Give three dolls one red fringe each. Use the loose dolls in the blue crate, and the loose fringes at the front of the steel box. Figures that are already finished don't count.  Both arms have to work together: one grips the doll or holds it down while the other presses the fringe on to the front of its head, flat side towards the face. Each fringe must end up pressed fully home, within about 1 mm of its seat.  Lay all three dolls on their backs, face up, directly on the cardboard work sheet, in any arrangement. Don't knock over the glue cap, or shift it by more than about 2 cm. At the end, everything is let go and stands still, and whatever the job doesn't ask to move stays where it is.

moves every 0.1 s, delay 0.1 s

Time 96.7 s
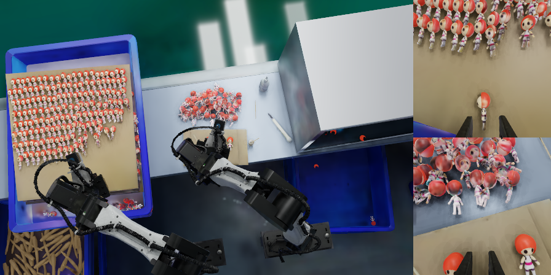C576 R511848332518575564596500473016 L420817297477583552592501538026

R494489509507501502500
R496491507505501501500
R498494504503501501500
R499496502
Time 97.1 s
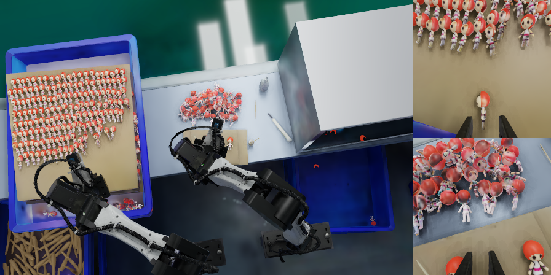C576 R510846334518571568596503472016 L420817297477583551592501538026

R500498501
hold
hold
R500495499500498500490
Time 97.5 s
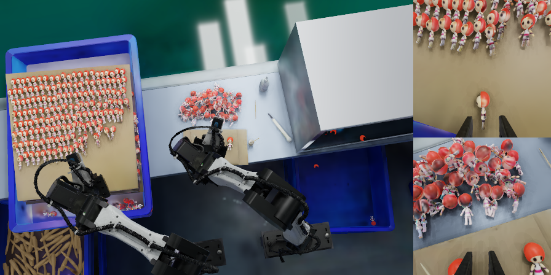C576 R509846334518571568596503472016 L420817297477583551592501538026

R500490499500497500490
R498483499501494500517
R495476498502492500524
R488472495503490500513
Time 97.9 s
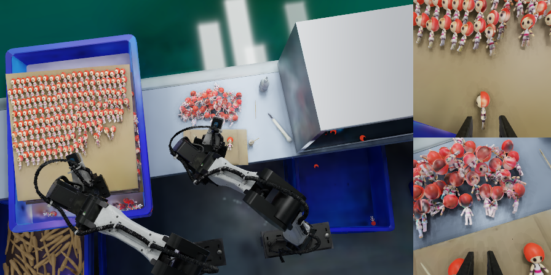C576 R509845335517571569596503473020 L420817297477583551592501538026

R483472492503488500500
R484480492502490499500
R487484495501492499500
R490485498501494500500
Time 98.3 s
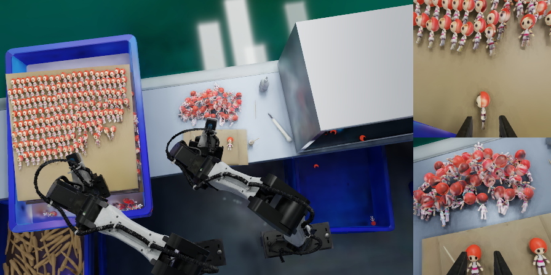C576 R505840332511569571598503481026 L420817297477583551592501538026

R494486499501495500500
R497489499501496500500
R498489499501497500500
R498489500
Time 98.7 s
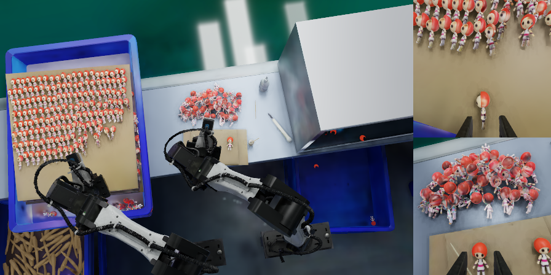C576 R503839332510569572599503484026 L420817297477583551592501538026

R498489500
R498489500
R498490500
R499492500
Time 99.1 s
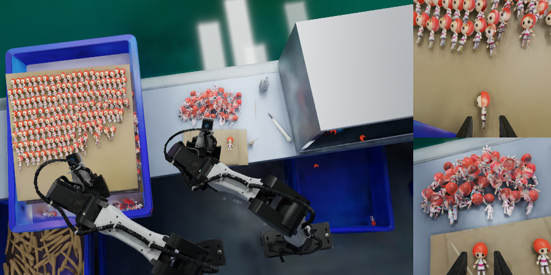C576 R503838332509569572599503485026 L420817297477583551592501539026

R500496499
hold
R501502499
R501502499
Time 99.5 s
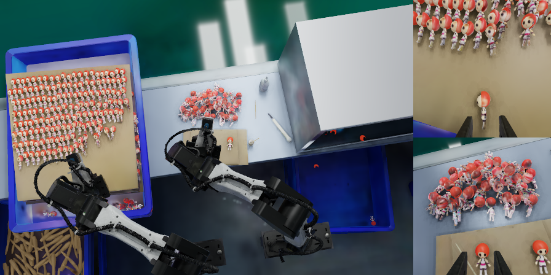C576 R503836332508568573599504486026 L420817297477583551592502539026

R501502499
R501502499
R501502499
R501502499
R501502499
R501502499
R501502499
R503484498
R506467497499500501500
R526462490497497502500
R544464485495495503500
R562481478492492502500
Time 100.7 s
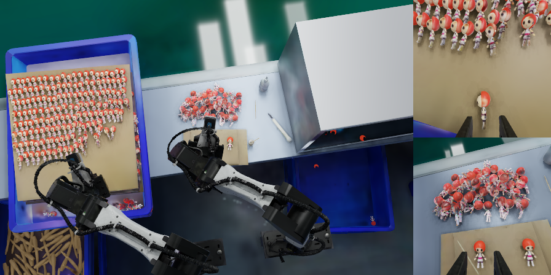C576 R507824330503568574599509488026 L420817297477583551592502539026

R571498476489491499500
R568509473488489498500
R562510472489487499500
R559510470490486500500
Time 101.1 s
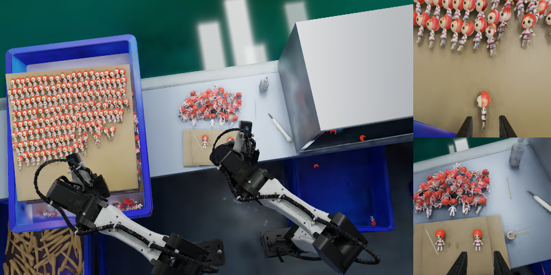C576 R533821323498572569599510492026 L420817297477583551592502539026

R558511469490486500500
R556514465491487500500
R554517462491487499500
R550520458491488498500
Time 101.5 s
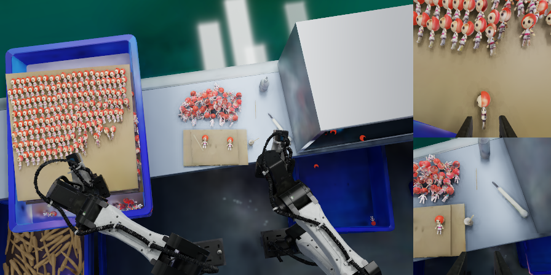C576 R555820315494574567599512495026 L420817297477583551592502539026

R546521457491488497500
R539523464491489496500
R534524471492489496500
R531525487492488497500
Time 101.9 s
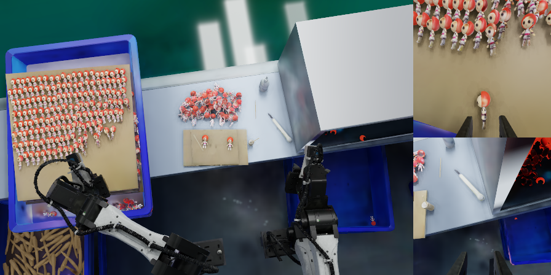C576 R576823305502576565599507490026 L420817297477583551592502539026

R532522499494487499500
R533520520496482500500 L499504499500496498500
R533517538499478500500 L499509497500493494500
R533510558505474498500 L499512497500494494500
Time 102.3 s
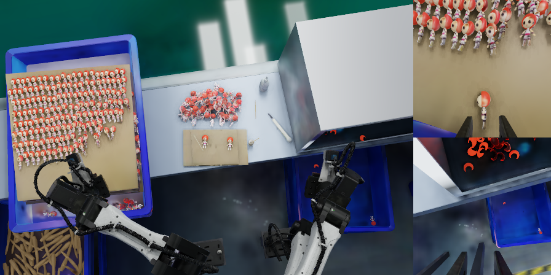C576 R590834303499586550599507491026 L420818297477583551592501540026

R537500572512473494500 L500515497499495494500
R537497577514475493500 L501514496499497495500
R536498574514477494500 L502515496498498496500
R529502566511481496500 L502515495498498496500
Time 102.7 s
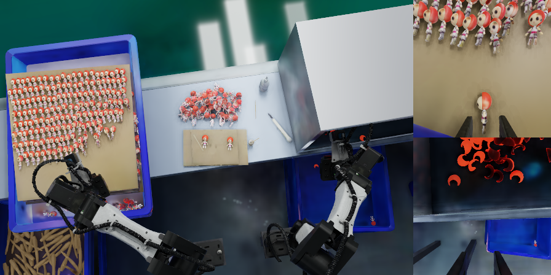C576 R599839319490587548599505512026 L420820297479584550591498542026

R522506557508484498500 L503516495498498495500
R512510546505488499500 L503516495498499495500
R506512539503491500500 L503516494498499496500
R499513531502494500500 L504513495498499496500
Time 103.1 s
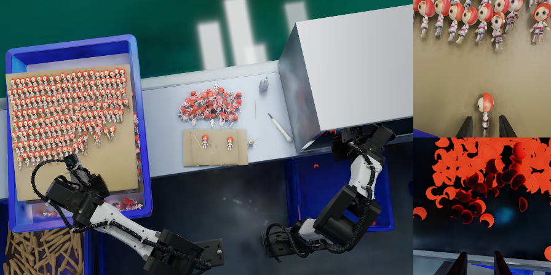C576 R607842335487587548597501526026 L420823296481585549590496543026

R498512525500497500500 L504510495499499497500
R499509517 L504509496499499497500
R501505513 L504508496
R502504509502501502500 L504509496
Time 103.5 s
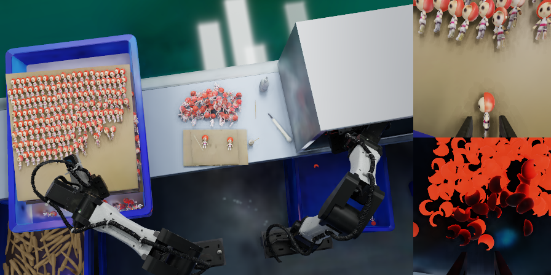C576 R606845339487588546596499530026 L420823296481585548590495543026

R502504509502502503500 L504509496
R502503509502501503500 L503507497
R501504508502501503500 L502505498
R501503507502501503500 L502503499
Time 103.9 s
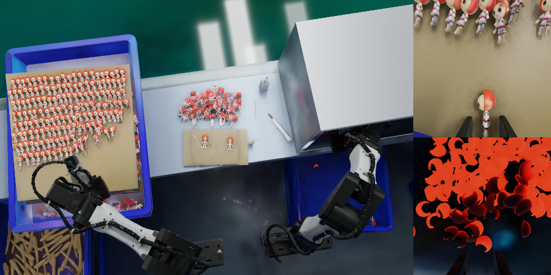C576 R606845340487588546596499529026 L420824296482586548590495543026

R499501505502501503500 L502503499
R499499504502500502500 L502503499
R498498503 L502503499
R499499501 L503503499
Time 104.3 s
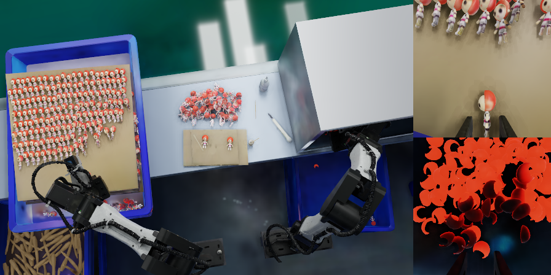C576 R606846341486587548596500528026 L420824296482586548590495543026

L503503499
L503503499
L503503499
L503503499
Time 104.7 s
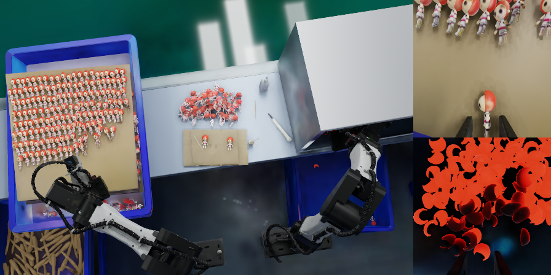C576 R606845342485586548596500529026 L420824296482586548590495543026

L503503499
R502503497 L503502499
R504506496498500500500 L503503499
R504506496 L503503499
R504508496498499500500 L503503499
R503507497498497499500 L503502499
R503507498499496499500 L503502499
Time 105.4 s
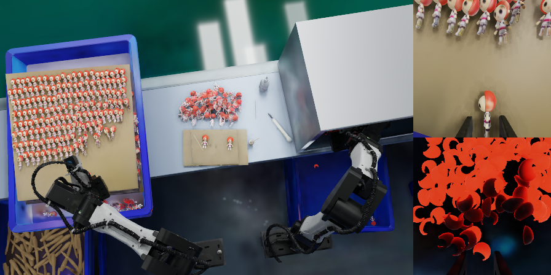C576 R606847341485587547596502528026 L420824296482586548590495543026

R502506500499496498500 L503503499
R502505500499496498500 L503503499
R502503501499496498500 L502502499
R502502500500497498500 L502502499
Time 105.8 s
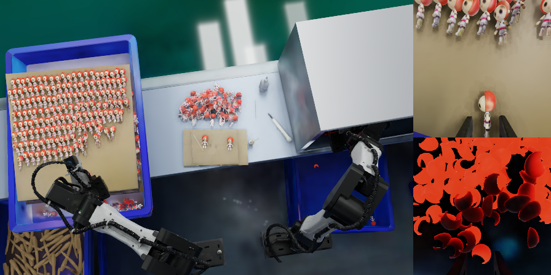C576 R607849341484588545595502530026 L420824296482586548590495543026

R501502499 L502502499
R500502498 L502502499
R500502498 L502502499
R500502498 L502502499
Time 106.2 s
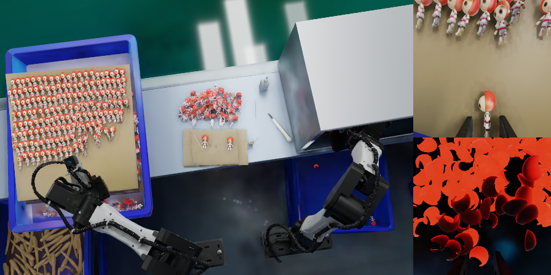C576 R607849342484588545595502531026 L420824296482586548590495543026

R500502498 L502502499
R500502498 L502502499
R500502498 L502502499
R500502498 L502502499
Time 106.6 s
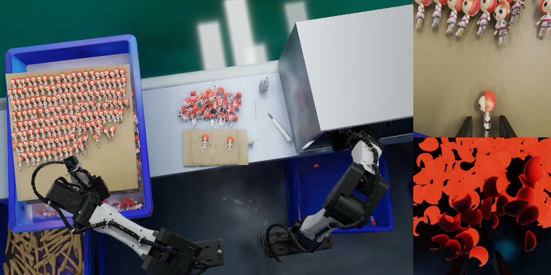C576 R607849342484588545595501532026 L420824296482586548590495543026

R500502498 L502502499
R500502498 L502502499
R500502498 L502502499
R500502498 L502502499
R500502498499500500495 L502502499
R500502498499500500495 L502502499
R500502498499500500495 L502502499
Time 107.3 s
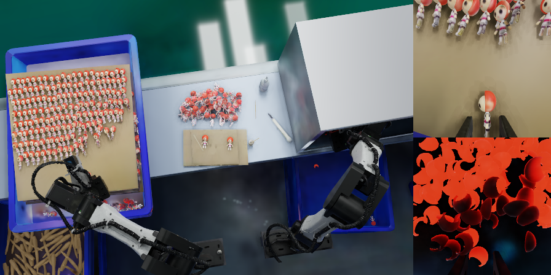C576 R607849342484588545594501533024 L420824296482586548590495543026

R500502498499500500495 L502502499
R500502498499501500495 L502502499
R499501497499501501495 L502502499
R499501497499501501495 L502502499
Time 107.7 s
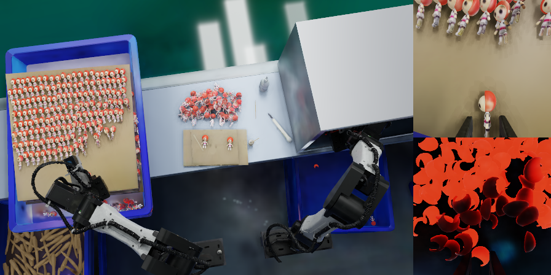C576 R607849342484588546594500533017 L420824296482586548590495543026

R499501497499500501495 L502502499
R499501497499500501495 L502502499
R499501497499500501495 L502502499
R502500498499500501509 L502502499
